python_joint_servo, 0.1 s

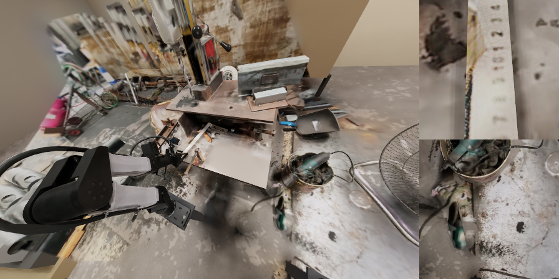R joints -13 78 99 -85 -5 -12, 277 -357 300, 46 -1 -89, 1 -100 1, 92. L joints 40 78 13 12 39 39, 259 391 14, 77 -17 -62, -21 -98 0, 25. Camera 53 3 549, 49 41 -77, 42 -88 -21
right.servo_j([-0.227, 1.365, 1.733, -1.479, -0.086, -0.211])
right.gripper.move(0.092)
left.servo_j([0.695, 1.353, 0.230, 0.204, 0.678, 0.676])
left.gripper.move(0.025)

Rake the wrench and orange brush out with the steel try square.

left.servo_j([0.739, 1.296, 0.199, 0.156, 0.745, 0.726])
left.gripper.move(0.020)
